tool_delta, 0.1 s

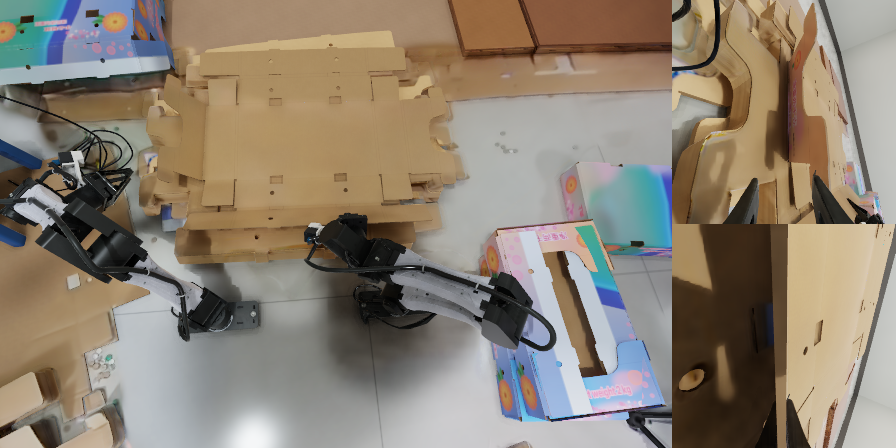R 57 892 365, -10 59 80, -2 -80 60, 3. L -488 834 442, 52 35 78, 53 -85 2, 36. Camera 1017, 3 93 36, 100 -3 0

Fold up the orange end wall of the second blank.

R503500499500502500497 L480545515518498520501
